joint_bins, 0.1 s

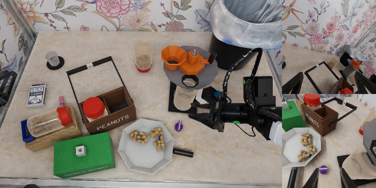R joints 4 76 42 -22 -53 -53, 279 -148 141, 28 83 -49, 96 -29 5, 38. L joints 43 80 32 61 74 -46, 323 392 261, 86 -51 7, -46 -70 55, 92. Camera 3 -1 710, 51 3 -86, 3 -100 -2

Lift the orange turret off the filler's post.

133 129 144 123 139 143 93 128 128 128 128 128 128 245
